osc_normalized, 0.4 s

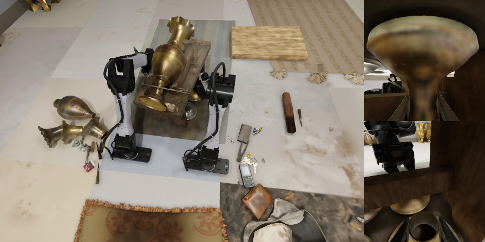R 429 -77 78, 52 85 -12, 85 -52 -1, 35. L 457 57 73, 10 -76 -64, 99 14 -2, 33. Camera -247 -184 855, 48 16 -86, 17 -98 -8

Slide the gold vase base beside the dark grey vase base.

[-0.001, 0.004, -0.005, 0.000, 0.000, 0.000, 1.00, 0.000, 0.000, 0.000, 0.000, 0.000, 0.000, 1.00]
